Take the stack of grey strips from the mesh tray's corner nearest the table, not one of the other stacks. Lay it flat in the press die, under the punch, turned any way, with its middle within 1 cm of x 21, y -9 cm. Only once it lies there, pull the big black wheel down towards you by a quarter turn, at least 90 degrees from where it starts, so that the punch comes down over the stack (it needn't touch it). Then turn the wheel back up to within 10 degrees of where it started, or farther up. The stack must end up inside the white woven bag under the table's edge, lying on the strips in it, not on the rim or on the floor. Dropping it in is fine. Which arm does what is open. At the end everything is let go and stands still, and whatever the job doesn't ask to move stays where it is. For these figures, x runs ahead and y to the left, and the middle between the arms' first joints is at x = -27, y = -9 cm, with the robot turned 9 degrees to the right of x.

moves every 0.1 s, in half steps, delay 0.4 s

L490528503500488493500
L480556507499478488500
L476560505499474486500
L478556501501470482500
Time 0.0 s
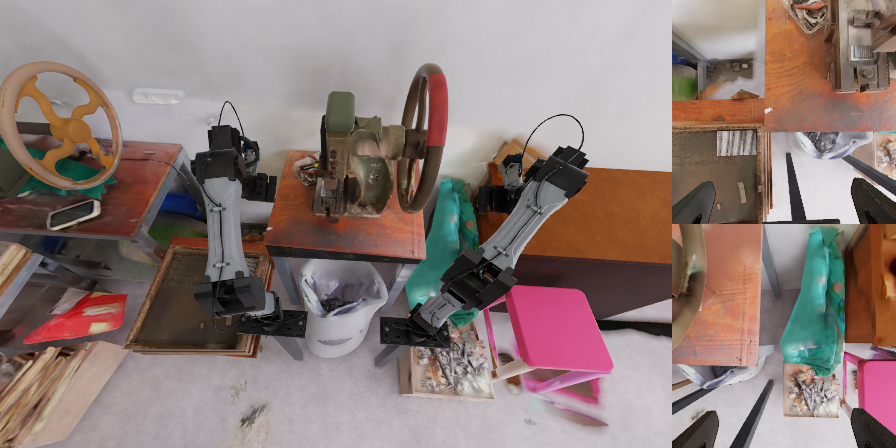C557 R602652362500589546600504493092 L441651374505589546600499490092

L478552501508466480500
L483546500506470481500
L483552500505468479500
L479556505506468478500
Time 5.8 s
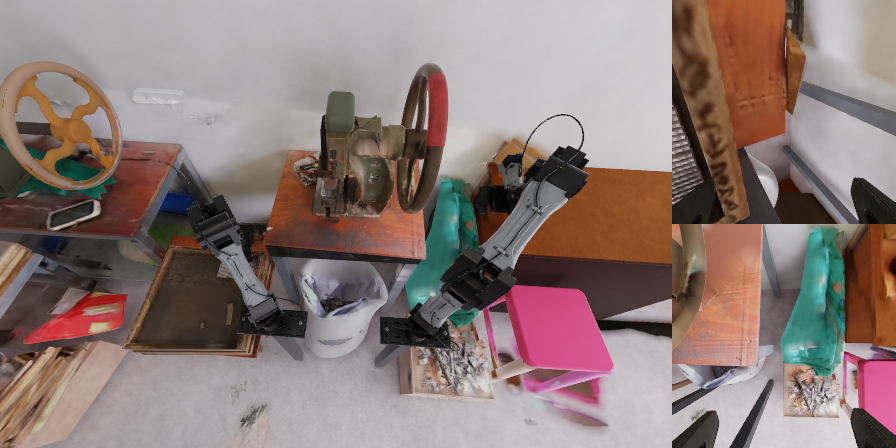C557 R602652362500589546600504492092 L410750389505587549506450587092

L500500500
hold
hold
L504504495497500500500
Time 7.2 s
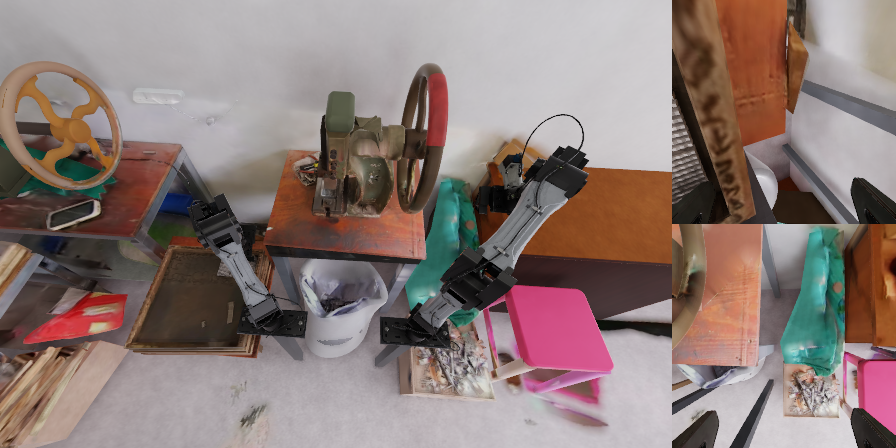C557 R602652362500589546600504492092 L411752390506587548505452587092

hold
hold
hold
hold
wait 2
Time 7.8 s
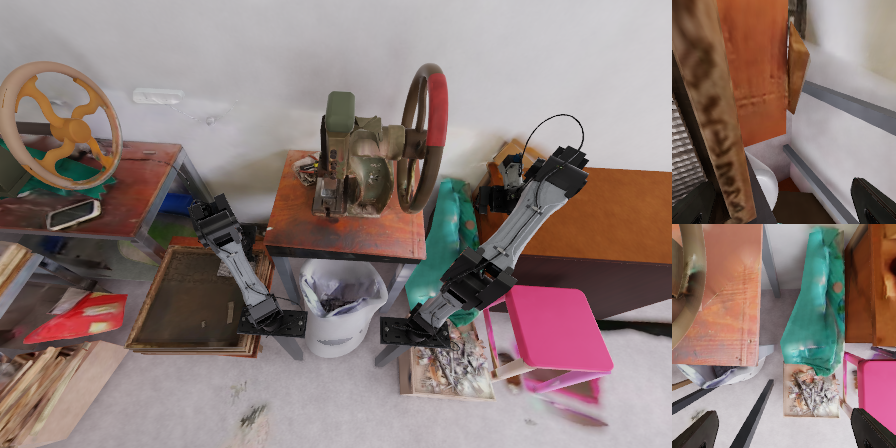C557 R602652362500589546600504492092 L411752390505588548506452587092

hold
L501500504
L499500508
L499502508
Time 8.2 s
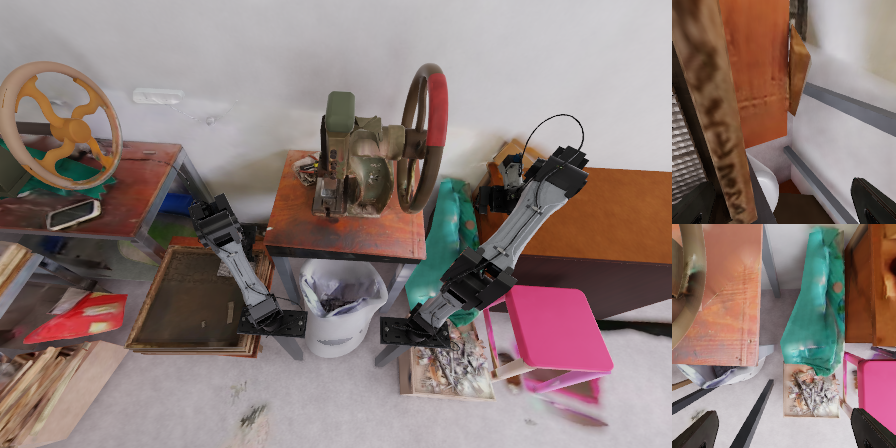C557 R602652362500589546600504492092 L411752390505588548506452587092

L500506503
L501512502
L501514502
L502510499
L500506497
L502502489501504502500
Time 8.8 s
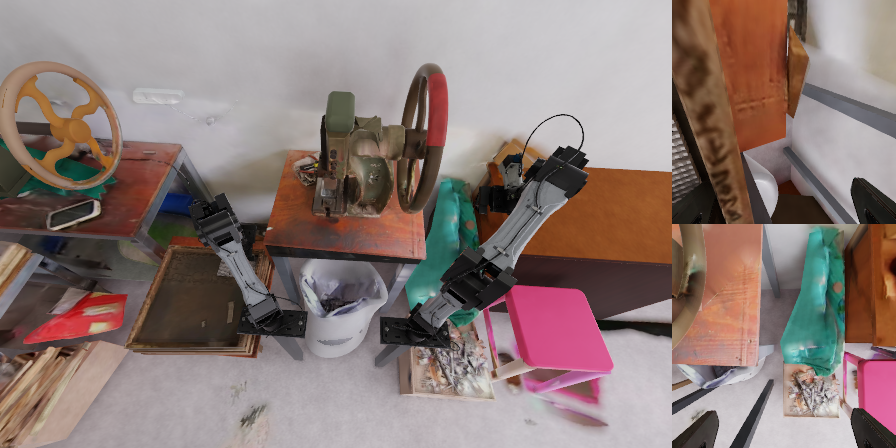C557 R602652362500589546600504492092 L410753391504588548506452588092

L502502479501508502500
L505502459500516500500
L508504440500522500500
L509502427499526498500
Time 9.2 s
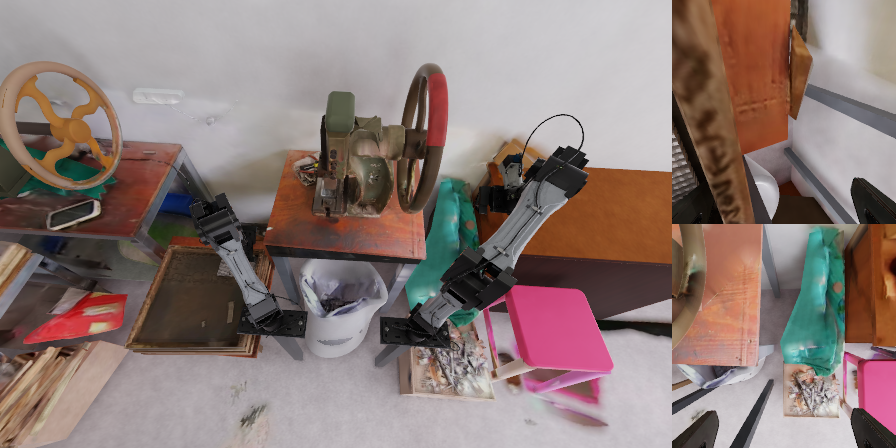C557 R602652362500589546600504492092 L410755391504588548506452587092

L512498425499528498500
L513494439499522498500
L514490455499516498500
L514468468503524508487
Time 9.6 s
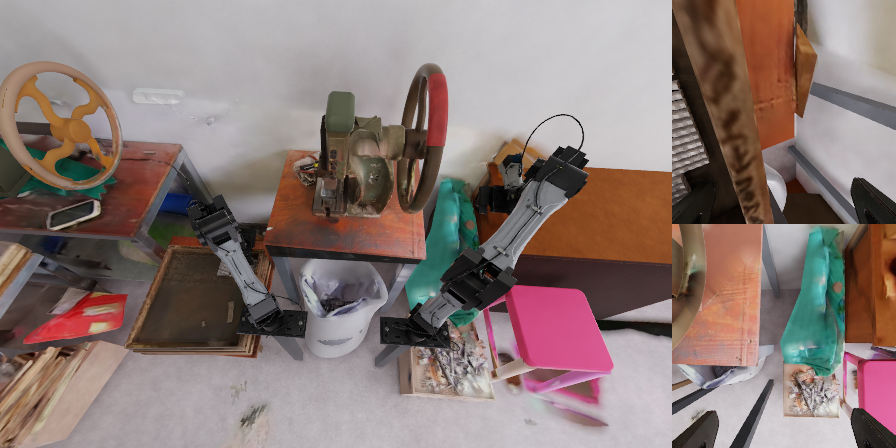C557 R602652362500589546600504492092 L410755386507587549512451586092

L510446473508536514487
L501444474516544523490
L495452476522550526500
L502474462519552526494
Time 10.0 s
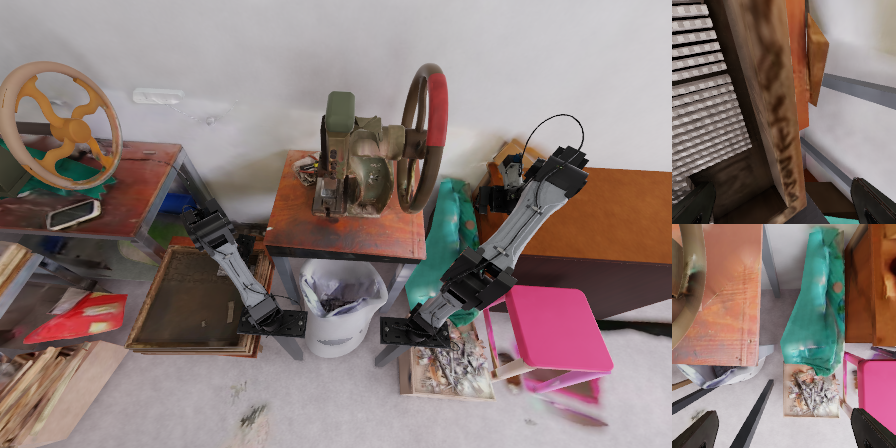C557 R602652362500589546600504492092 L411755380511588546519453586086

L504482458519554526500
L502482459520556528494
L502480462523556528500
L503478463524558530494
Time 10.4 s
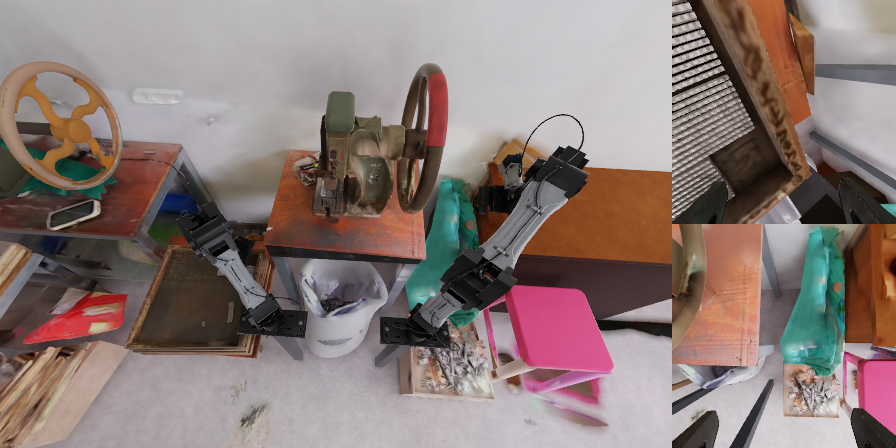C557 R602652362500589546600504492092 L409750376511587549541451577074

L503478463524558530500
L504480465525558531494
L506482464525558531500
L509484461525558531500
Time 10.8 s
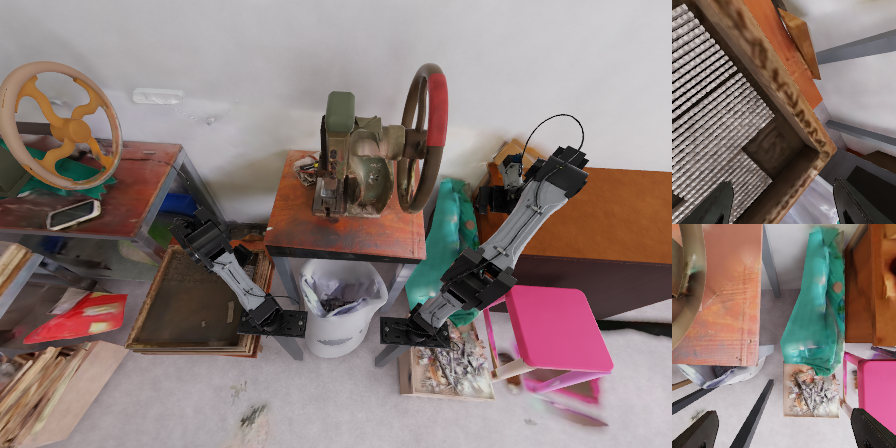C557 R602652362500589546600504492092 L408750368512584552566454559066

L509488464526556533500
L512492462525556534500
L515496462524556532500
L515500459524554532500
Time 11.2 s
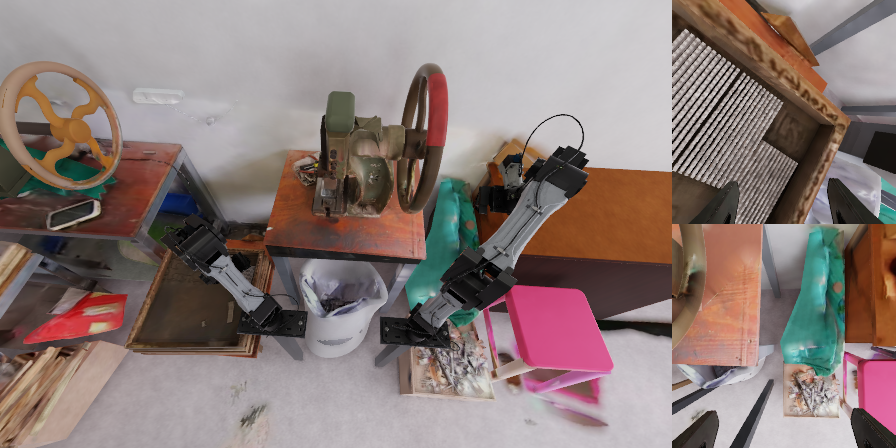C557 R602652362500589546600504492092 L406749363513582556582460540061

L519504459524554530500
L526502471519542519500
L525498477519540519500
L522496479520536518500
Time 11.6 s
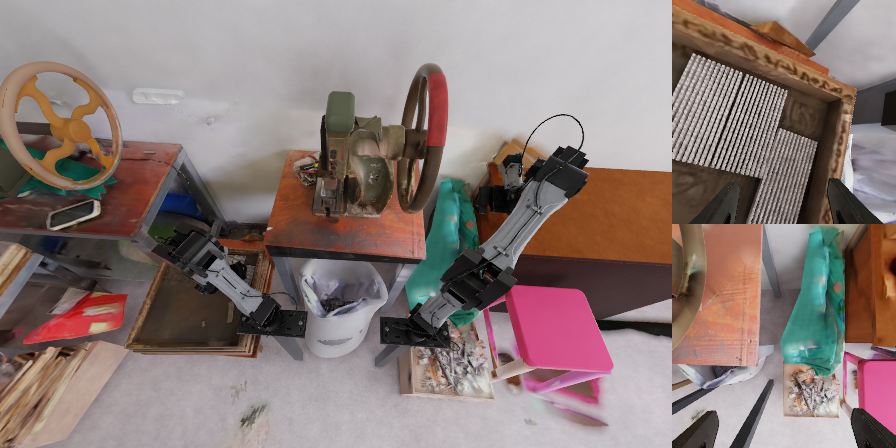C557 R602652362500589546600504492092 L403749357511579561595473517061

L518498477520534518500
L516494488517526513500
L513492493517524513500
L510492493517522510500
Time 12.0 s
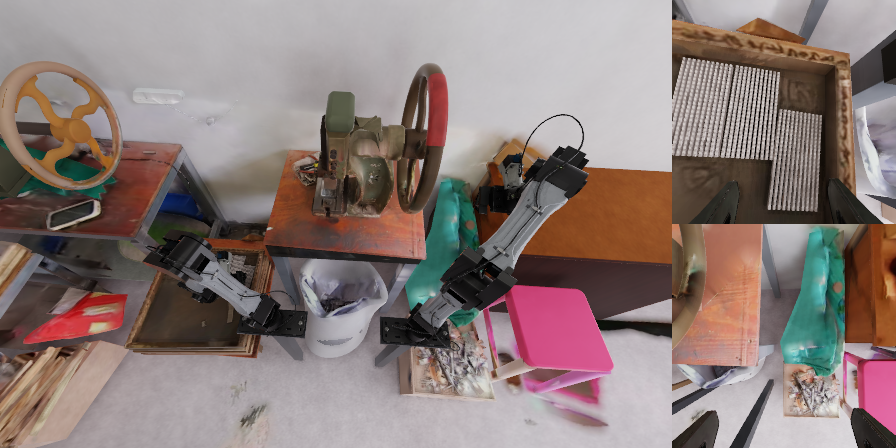C557 R602652362500589546600504492092 L403751352514577562599484498061

L508492487518522511500
L505492489518522514500
L504490492518520514500
L506490498516516508500
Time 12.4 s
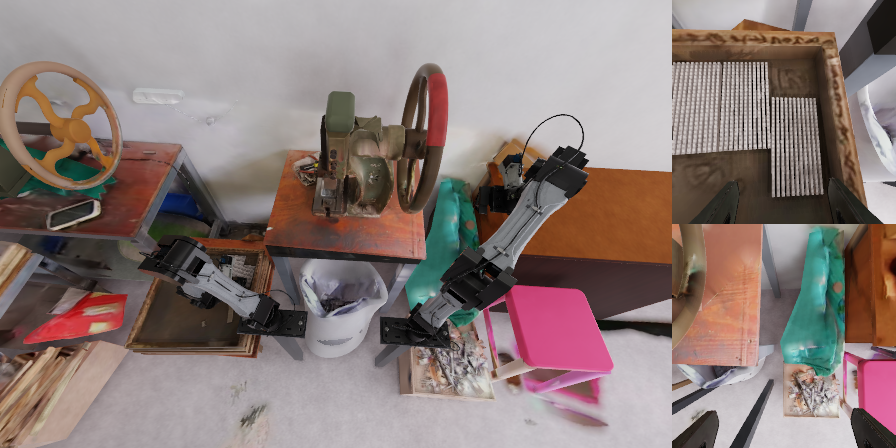C557 R602652362500589546600504492092 L404752349516576564599491486061

L507488503512510503500
L508488504513506501500
L508488504512504499500
L509488506510502497500
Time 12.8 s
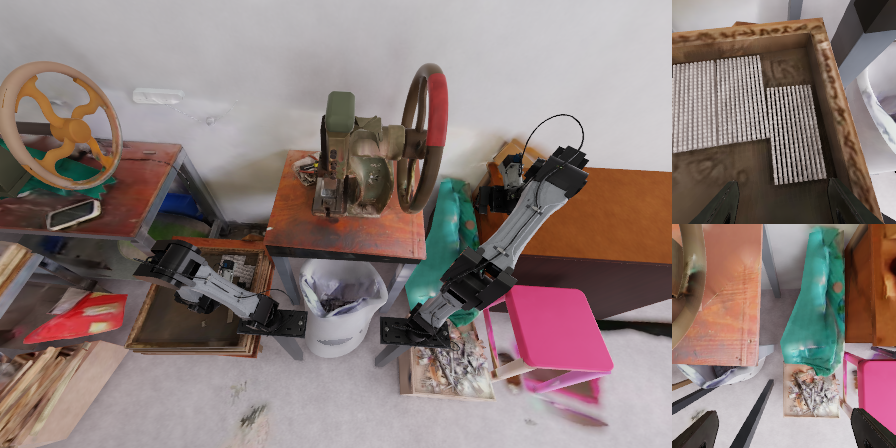C557 R602652362500589546600504492092 L403752347517574565597498477061

L509488506509500496500
L508490504508500497500
L507492503506500498500
L506494501
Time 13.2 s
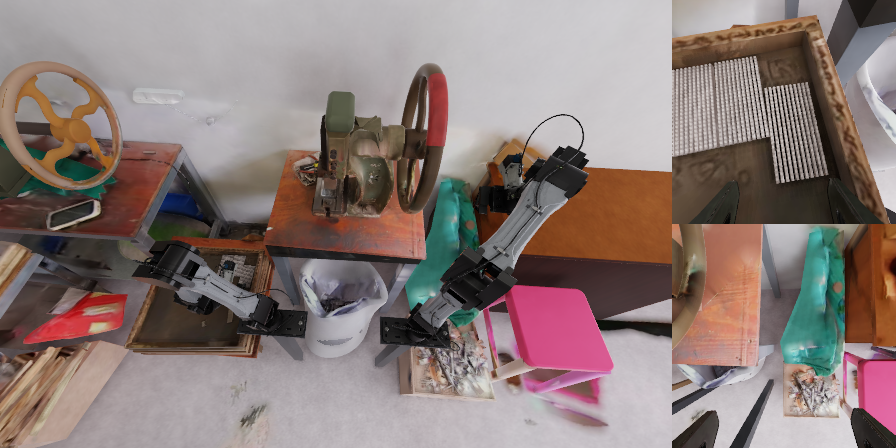C557 R602652362500589546600504492092 L403752347517574565597500475061

L504498499
L506498498
L503500498
L505500496
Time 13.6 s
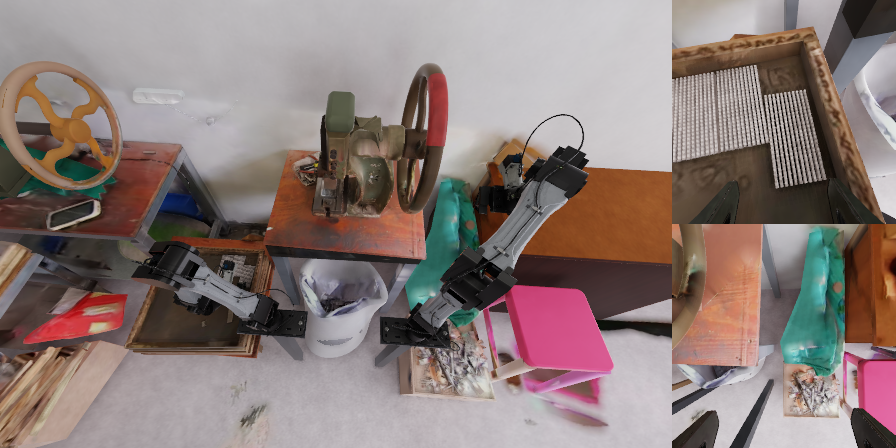C557 R602652362500589546600504492092 L404751348518571568597500475061

hold
hold
hold
hold
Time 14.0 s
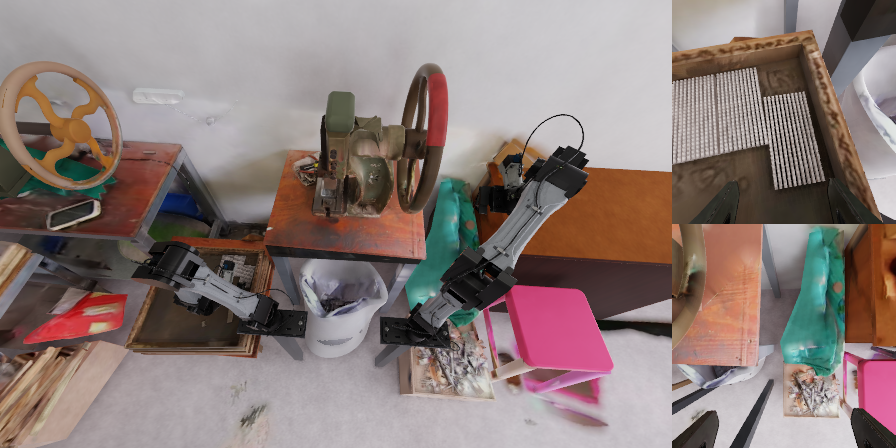C557 R602652362500589546600504492092 L404751348518571568597500475061

hold
L507512503502502499500
L515526504505504496500
L521538505508504494500
L524540505510504493500
L514534505511504495500
L505530504512502496500
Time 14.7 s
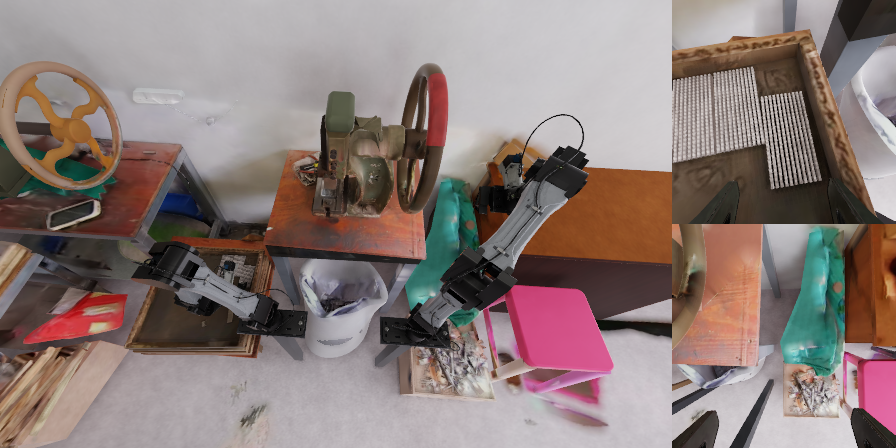C557 R602652362500589546600504492092 L405752348518570569597500474061

L504526505514502495500
L504522505518502494500
L504514505516502495494
L501508504518502497494
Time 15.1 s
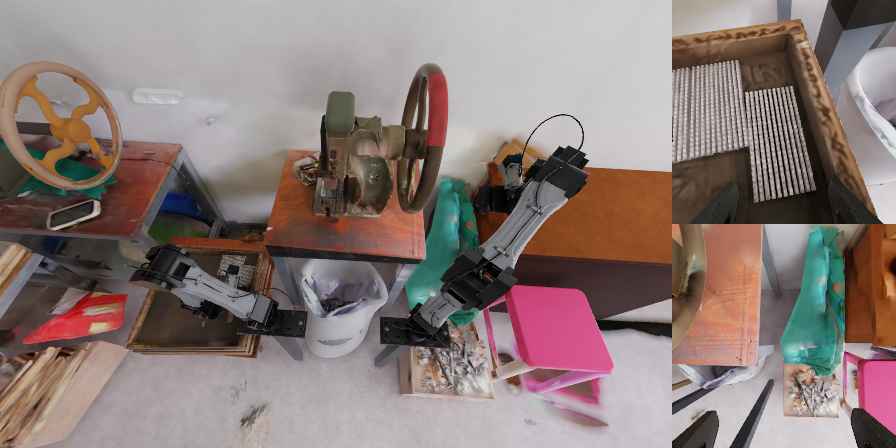C557 R602652362500589546600504492092 L407757348521567572596498473061

L499504506513502498489
L495504504509502499492
L495504504506502501480
L495504504504502502483
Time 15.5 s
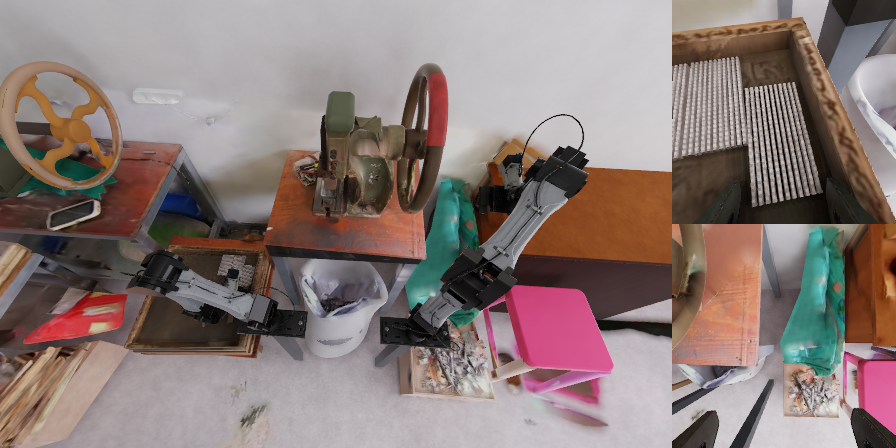C557 R602652362500589546600504492092 L407760348523561576596498473055

L496504505503502500484
L496504505504500499484
L498504504502500499484
L500480503
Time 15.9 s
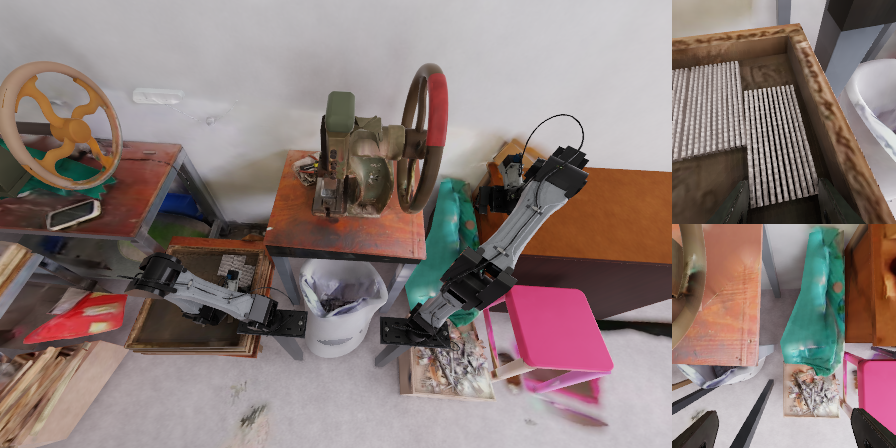C557 R602652362500589546600504492092 L407760348523559577596498472047

L500456503
L497428510
L492412516500498507490
L499428516
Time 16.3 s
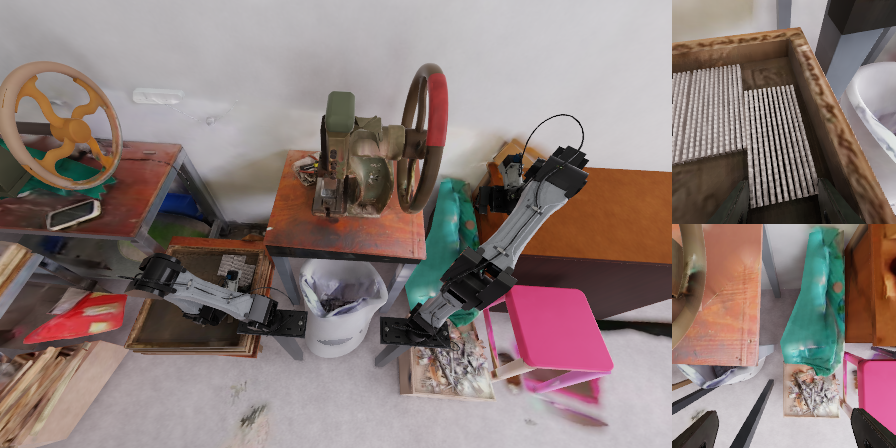C557 R602652362500589546600504492092 L408759348524557579596497473047

R499494508504502502500 L510432525
R496490515510504503500 L516428533498494497490
R495484521512508503500 L518418539496492495490
R491474531520510508500 L516420543495490494490
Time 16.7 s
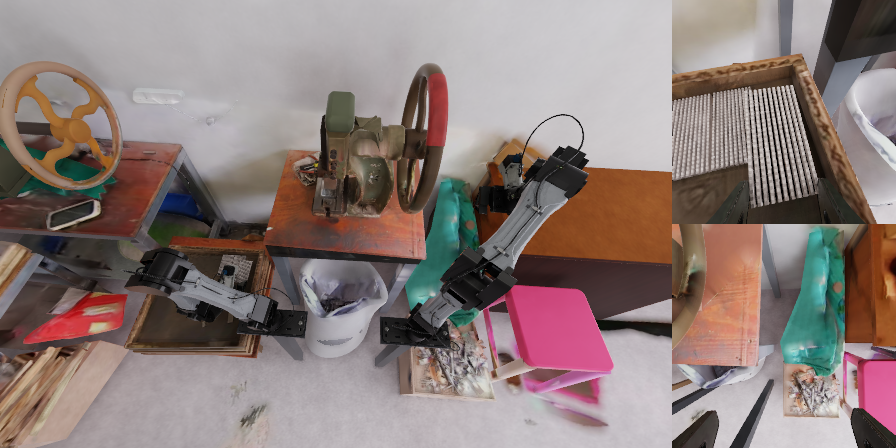C557 R602652362500589546600504492092 L406747350522558579596500472047

R483468537524512512500 L517424544494488492490
R475462543528512514500 L520428545493486490490
R474466532524508512500 L518450531492486489490
R468462528523508515495 L521452529492484489490
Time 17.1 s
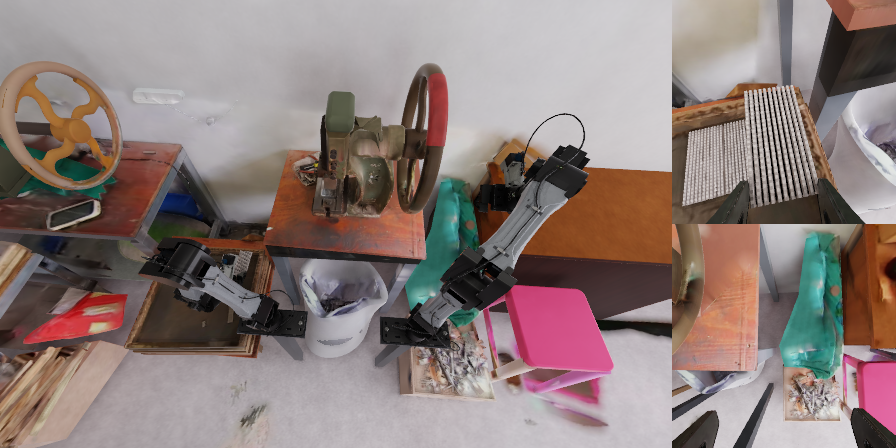C557 R603651365502586551599505488092 L408735357521558579596503472047

R467456529526508516495 L525448531492484489490
R464450536529508516500 L528434539494484492490
R468458524522506514500 L518452529495484494490
R465458520522506516500 L525456524497484492490
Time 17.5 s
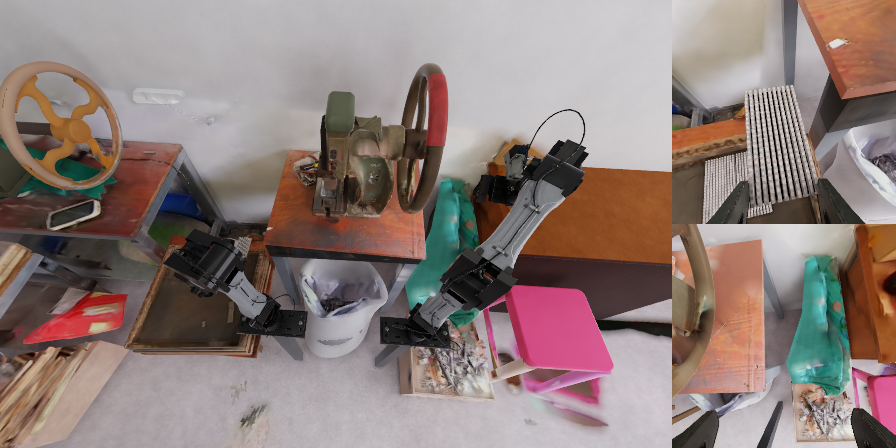C557 R602648370500581558598510485090 L410726363520558579597502474047

R466452525525504517500 L532454524497484492490
R460446529529504519500 L541438529500484493490
R464456519523502515500 L529456519498484494490
R462456515523502518500 L531460515500482493490
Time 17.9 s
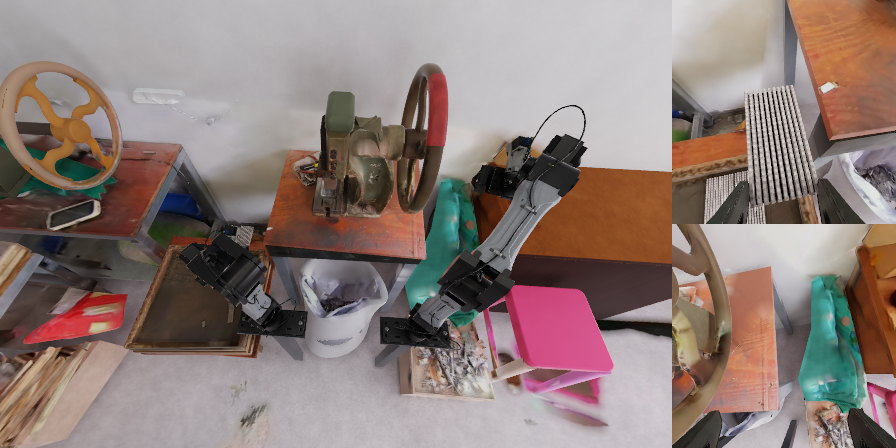C557 R599643376499574567597517482088 L414717369518558579597501477047

R460452517522500521500 L541460515500482493490
R455446520525500521500 L551448520504482495490
R461454514520500518500 L534462513503482493490
R457450512521498519494 L534468510501478492490
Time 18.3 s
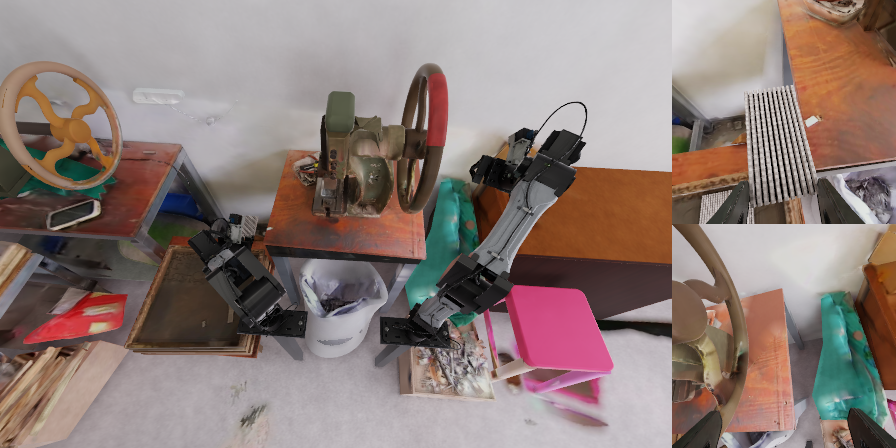C557 R597637380497566575595525482088 L420708374517556581598501480047

R454446511522496521494 L544470510500478493490
R451444514524496522500 L555458514504480495490
R458456506517496520500 L529470509505478496490
R455454503515494521500 L527480507505476496490
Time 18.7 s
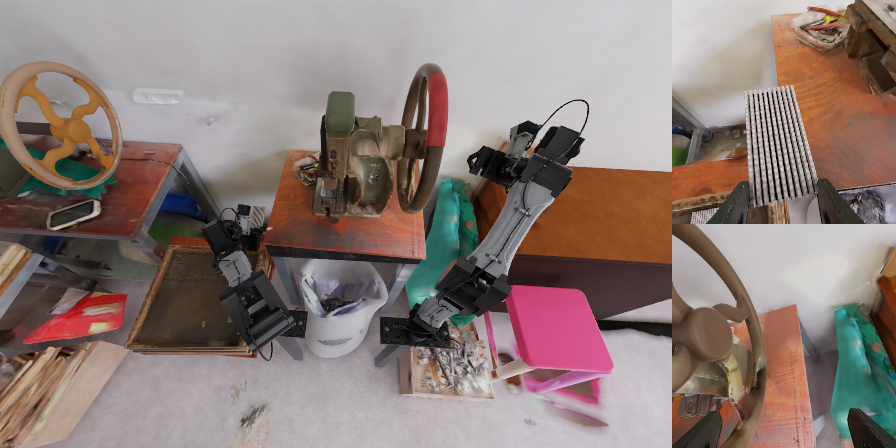C557 R593632384493558581593534484085 L429699378516553583598500481047

R455448506518494521500 L540482508505478496490
R447436509524492522500 L557478510508480497490
R456448500519494519500 L527482507506476498490
R454450494517492520500 L524490505506474498490
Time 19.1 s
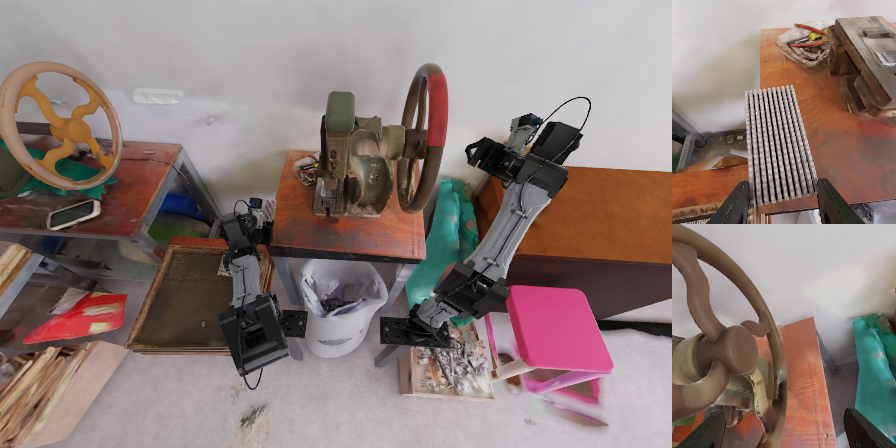C557 R588626387486549586589545489083 L441694380516551584598499482047

R452452495515490521500 L535494507507476500490
R446446497516488523500 L555492507509480499490
R452456495514490519500 L529496506507478500490
R451452491514490519494 L525502507506474498490
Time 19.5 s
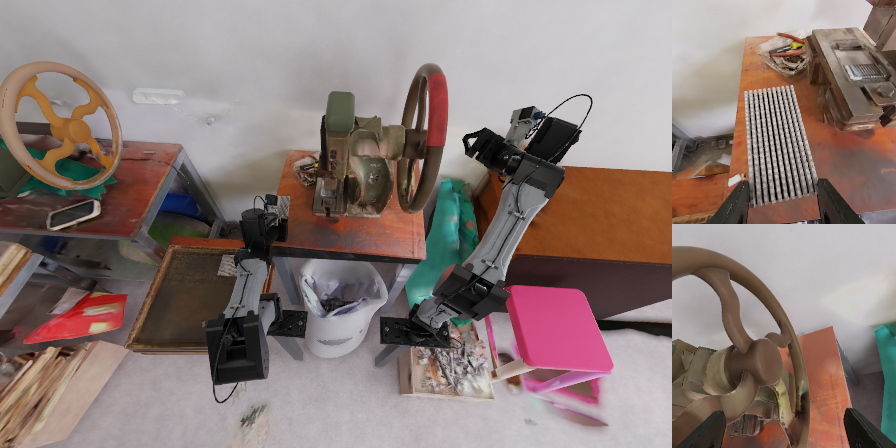C557 R584619389481539590585553495083 L453692382516550585598499483047

R447450489514488522494 L534502510507474500490
R445446488515484524500 L551504510507478500490
R453458487511488519500 L524500510507476500490
R448458483510486520500 L523492518510476497490
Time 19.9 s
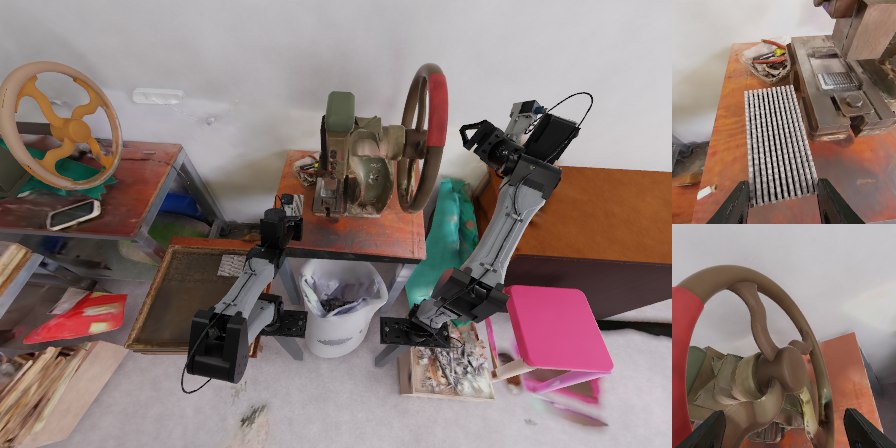C557 R578613390474531592580560502079 L465691383516547587598500482047

R445454483510484520500 L530484525514476495490
R446452480512482521500 L542486524512480496490
R454460481510486517500 L525474524514480495490
R461470481505488514500 L517466527515480494490
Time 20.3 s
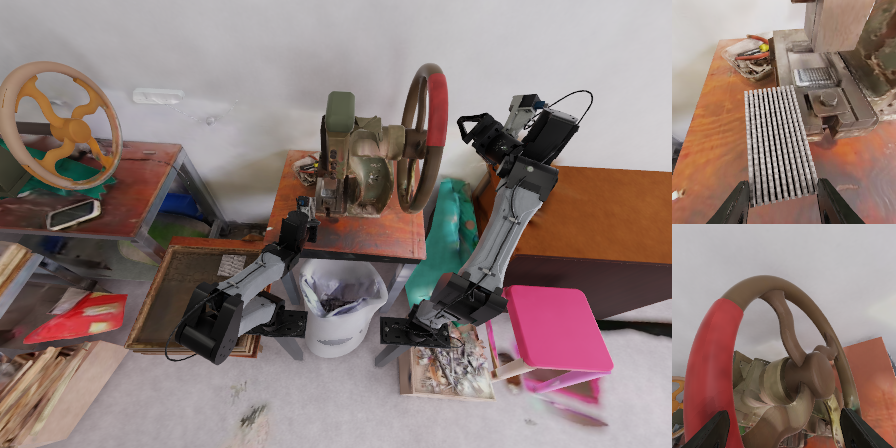C557 R574608390468523592575566509077 L474695383514548587599501483047

R468476484503490510500 L516464528515482494490
R474478484503492508500 L520468528513484493490
R475476486506492505500 L516470525513486493490
R477474485508492504500 L512468523513486493490
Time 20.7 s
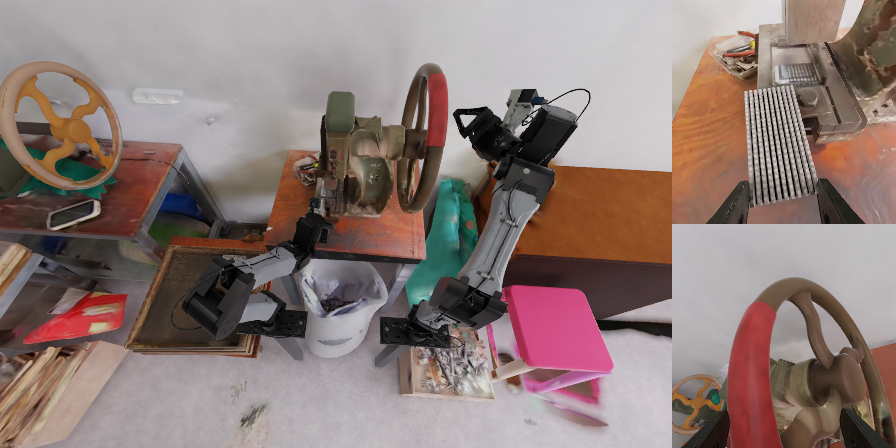C557 R568603389461516591568571517077 L481699385512548587599502485047

R477476485507494503500 L510468520513486493490
R478480484505494504500 L510468520513488493490
R478482484504494502500 L511470519513488493490
R479482485504494502500 L511472519511488495490
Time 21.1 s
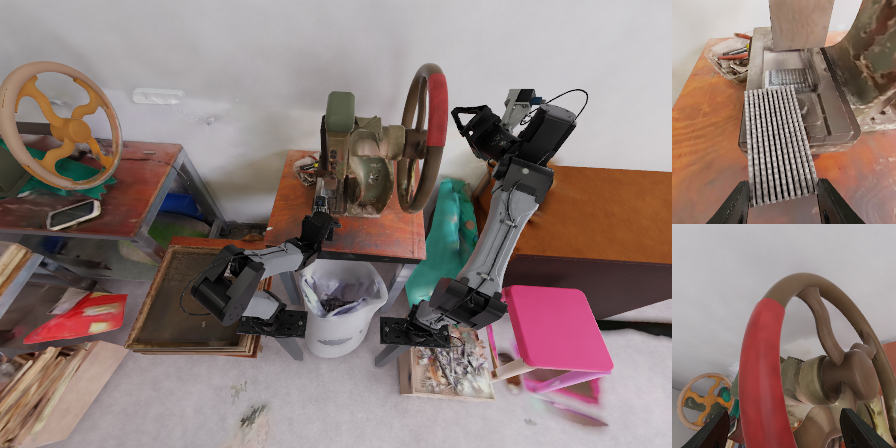C557 R567601389458514590565573518077 L485699387511548587599503486047

R479482485506494501500 L506472515511488495490
R482482486506496501500 L499472513511488495490
R482484486506496501500 L497472510511488495490
R483486487504496499500 L497472510511490495490
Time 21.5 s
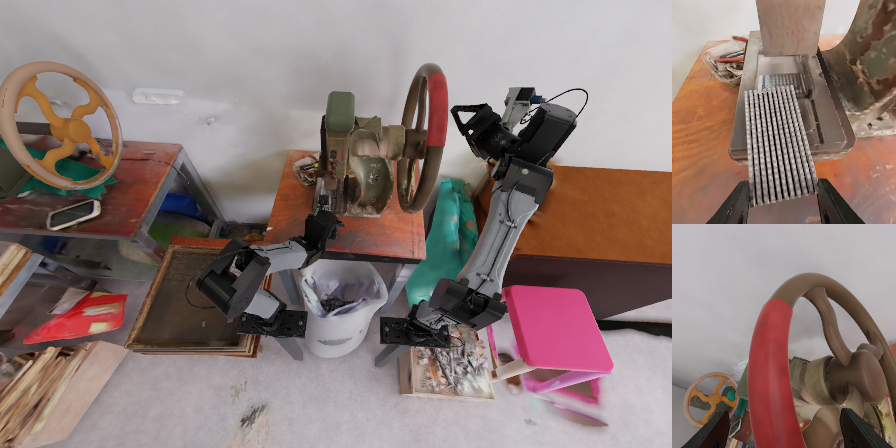C557 R566600388457513589564575519077 L488699389511547588599502486047

R485488486 L497472510511490495490
R486488488 L495472511509490496490
R487488489 L496476508508490497490
R491492491 L497478507506492495490
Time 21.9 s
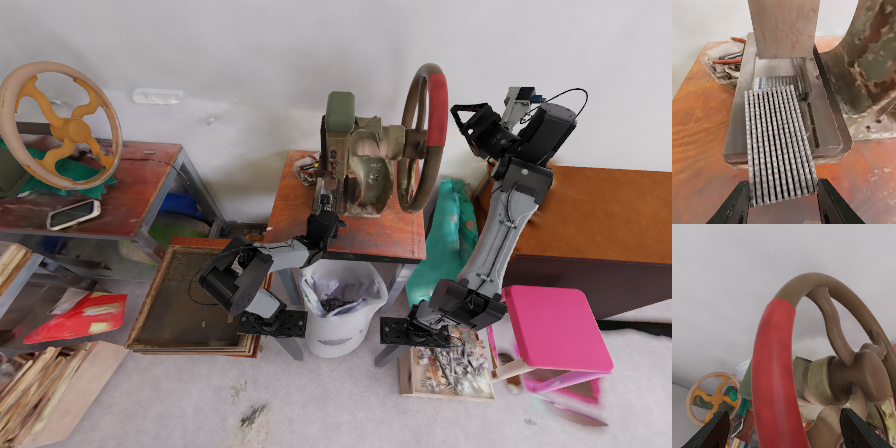C557 R565600388457513589563575520077 L488699389511547588599502487047

R495496496 L498486504505496496490
L497492502
L498494501
L500496500
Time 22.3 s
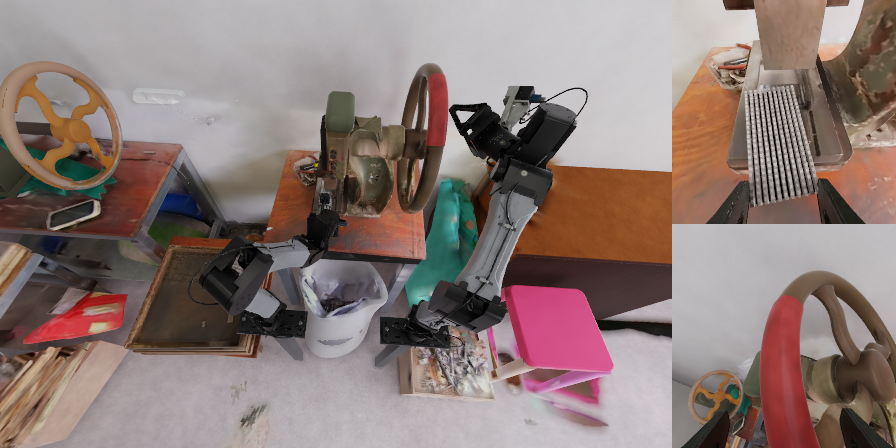C557 R563598387455511589563574522077 L488697390508544590600501490047

hold
hold
hold
hold
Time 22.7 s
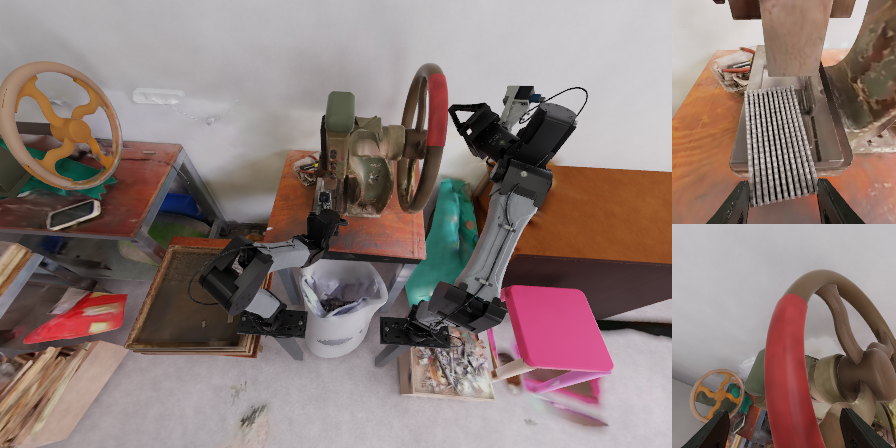C557 R563598386455511589563574523077 L488696390508543590600500491047

L502496523504510499490
L504494546512518499490
L505510558512528503490
L511522556512532506490
L515524534506528508490
L518524524501522509490
L518522524500516507490
L514522529502512506490
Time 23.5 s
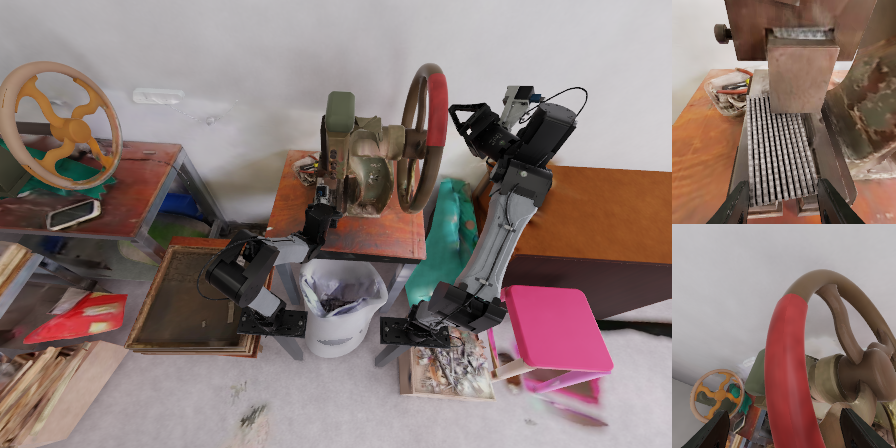C557 R563598386455511589563574523077 L487693400515532593599496485047

L512522526500508507490
L508522521497508507490
L507522520496506505490
L506520518496506505490
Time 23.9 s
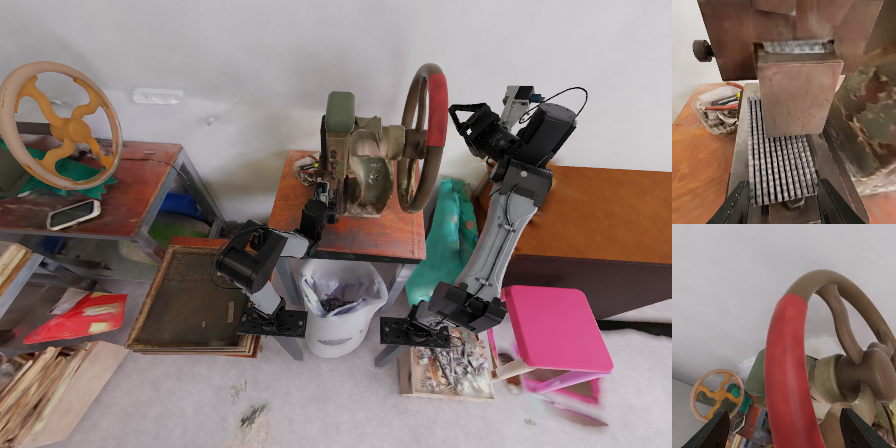C557 R563598386455511589563574523077 L489694405521528594598498479047

L506526515496506505490
L507532513496506505490
L504532509495506506490
L504528505495506506490
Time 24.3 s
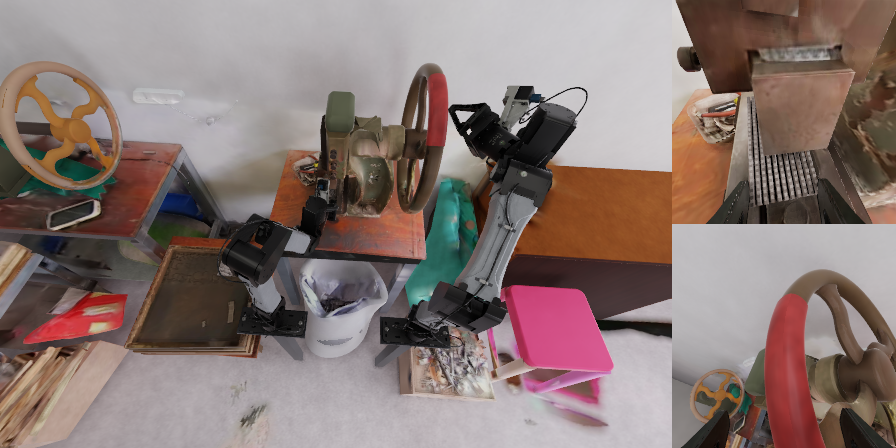C557 R563598386455511589563574523077 L489694408521527594598498478047

L504522505496506505490
L505520504496506505490
L504522502495504506490
L502522503494504505490
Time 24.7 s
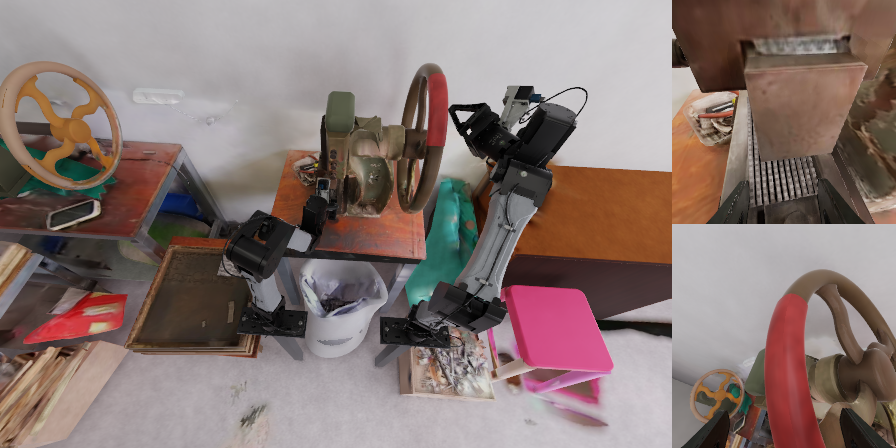C557 R563598386455511589563574523077 L489696409521527594598499478047

L501518502495504504490
L503514500
L502508499
L502504499
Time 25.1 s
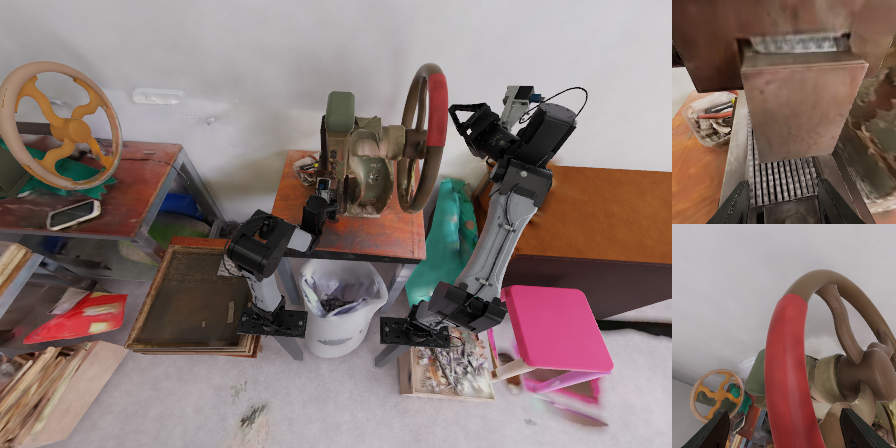C557 R563598386455511589563574523077 L489697409522528593597499477047

hold
L500500500500500500517
L500500500500500500517
L500500500500500500512
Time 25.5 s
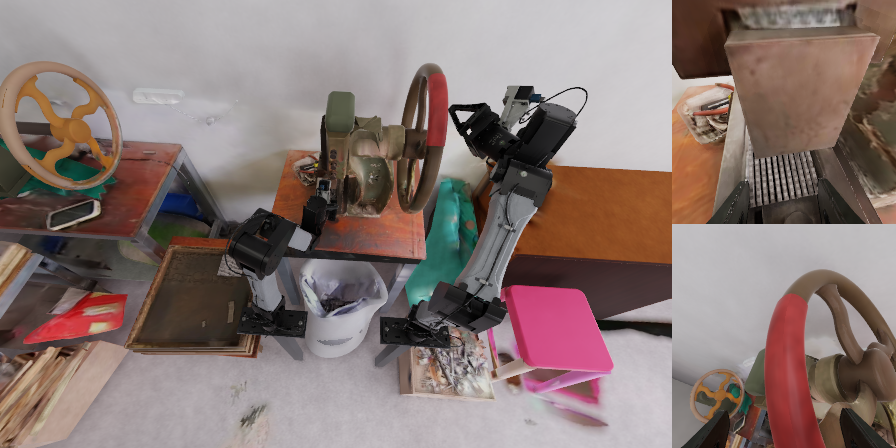C557 R563598386455511589563574523077 L490698409523529593597500476047

hold
hold
hold
R489502525 L497502492
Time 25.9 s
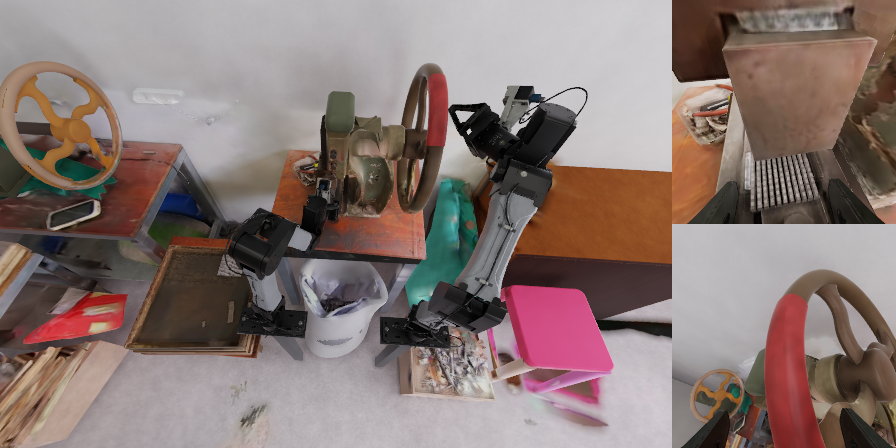C557 R563598386455511589563574523077 L490698409523529593597500476062

R480504547 L498500487
R484508549 L498500487
R492508547497506502500 L497498475
R494498539500508500500 L495496466497500502500
R492492533502506499500 L493494463
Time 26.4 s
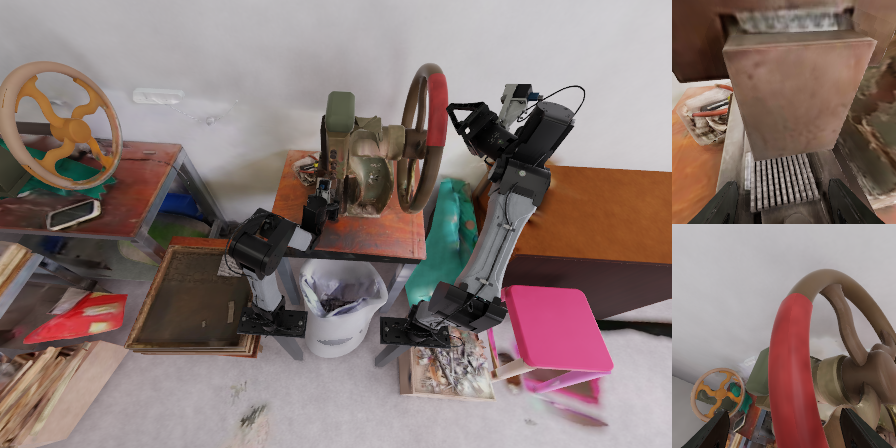C557 R560599390452511587563574525077 L490698409523529593597500476062

R494492529502506499500 L496492464
R498492524503506500500 L495496466
R500492520503506500500 L494502468496498501500
R500492517 L491502467
